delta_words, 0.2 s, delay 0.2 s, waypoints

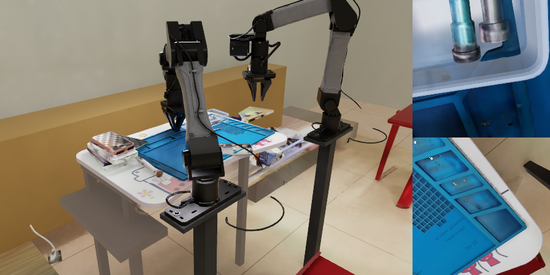R 179 346 1177, 1 100 0, 99 -1 13, 26. L -106 442 1133, 0 100 1, 54 1 -84, 10. Camera 473, 0 39 92, 100 0 0

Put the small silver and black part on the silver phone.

R away 1 tipaway 0 open 1 L right 2 up 19 near 7 tipnear 1 close 10
